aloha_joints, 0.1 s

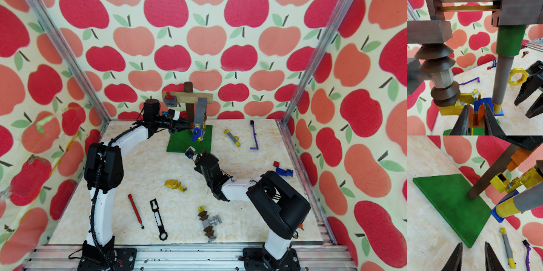R joints 42 103 45 39 24 -32, 399 -45 124, 92 26 -30, 39 -69 61, 28. L joints -15 133 109 3 79 42, 483 10 231, -8 -99 -7, -93 10 -36, 19. Camera -59 -56 798, 65 0 -76, 0 -100 0
[-0.261, 2.325, 1.898, 0.051, 1.381, 0.726, 0.20, 0.725, 1.795, 0.779, 0.680, 0.414, -0.551, 0.29]

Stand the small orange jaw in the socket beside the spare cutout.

[-0.266, 2.348, 1.907, 0.034, 1.368, 0.737, 0.00, 0.725, 1.795, 0.779, 0.680, 0.414, -0.551, 0.29]
